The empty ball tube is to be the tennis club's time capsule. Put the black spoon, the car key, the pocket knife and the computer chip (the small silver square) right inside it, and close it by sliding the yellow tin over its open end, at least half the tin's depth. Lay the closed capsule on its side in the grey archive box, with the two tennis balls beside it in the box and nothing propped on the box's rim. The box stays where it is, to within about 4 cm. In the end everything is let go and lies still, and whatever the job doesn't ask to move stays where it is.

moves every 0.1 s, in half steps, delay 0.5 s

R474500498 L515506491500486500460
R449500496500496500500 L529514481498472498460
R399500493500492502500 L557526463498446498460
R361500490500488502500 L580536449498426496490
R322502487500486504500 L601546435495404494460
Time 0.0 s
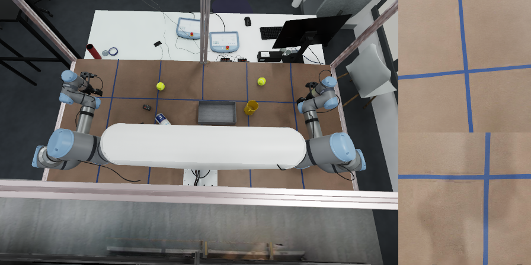C574 R700855400496600492600504498088 L306840421503599512599499485087

R296502485500484504500 L616554426495390494473
R280502483500484504500 L625558419495382494486
R272502482502482504500 L631560416495376494487
R269502480502482504500 L633560414495374494500
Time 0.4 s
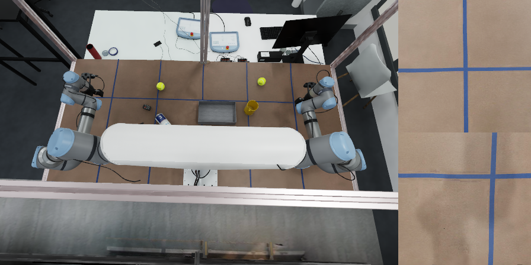C574 R694855400496600492600504499088 L309842419502599512600498496068

R267500480502482504500 L635560412495372492500
R263500480502482504500 L637562412495370492500
R263500480500482504500 L639562410495368492500
R263500480501482506500 L641564410495368492500
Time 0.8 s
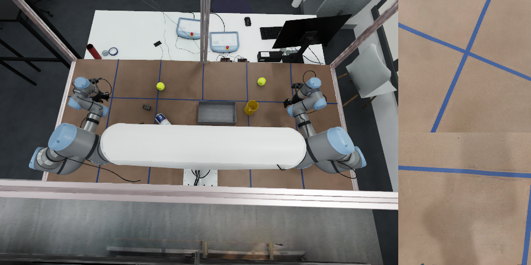C574 R671856398495599491600506505088 L322848411499600510592497539036

R263500480501482506500 L643564407495366492500
R263500480501482506500 L645566407495364492500
R263500480500484504500 L645568407493364493500
R263500480500484504500 L631586414495376494500
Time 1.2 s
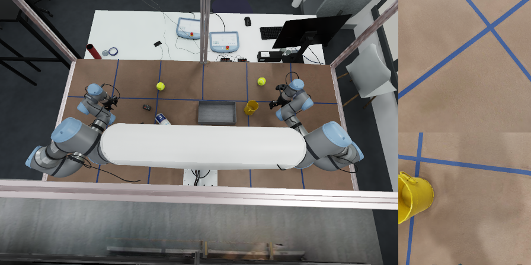C574 R644856396494599492599507512088 L337856401497600507561496579034

R263502480500484504500 L618602424495390494500
R263502480502482504500 L587606442496418496500
R263500480502482504500 L559604461498446496500
R265500480502482504500 L534576479498470498500
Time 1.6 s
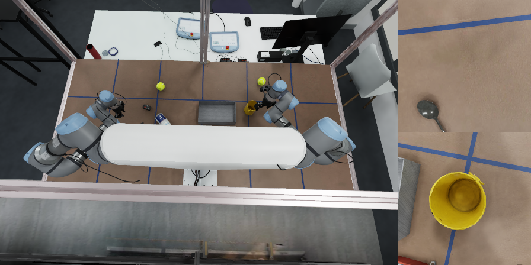C574 R616856394493599491598509520088 L353863391498600504513497599034

R265502480500482504500 L517550488500484498500
R265502478500482504500 L510528495500492500500
R265502478500482504500 L504514498
R265500478500482504500 L504506500
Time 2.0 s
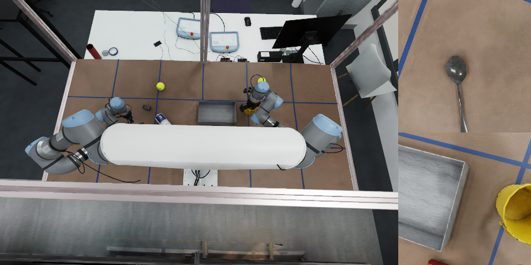C574 R588856392492599491596510526088 L366874382499600501468499595034

R265500480500484504500
R263500480500484504500
R263500480500484504500
R263500480500482504500
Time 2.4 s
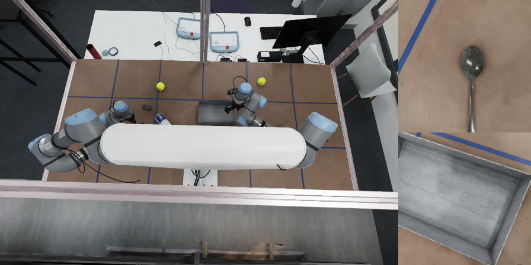C574 R560857390491599491593512534088 L369881380499600500459500591034

R263500478500482504500
R265500478500482504500
R265500478500482504500
R263500480503482506500
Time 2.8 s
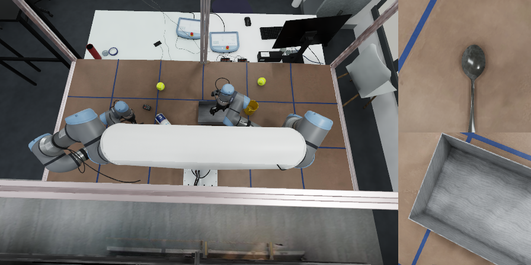C574 R532857388490599490591513540088 L369882380499600500458499591034

R263500480503482506500
R263500480503482506500
R263498478500482504500
R263500478500482504500
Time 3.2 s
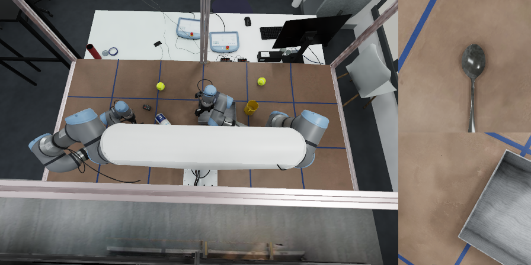C574 R504858386489599490587514546088 L370882380499600500458499591034

R265500478500482504500
R289522478500484504500
R313546478500486504500
R364562480500490504500
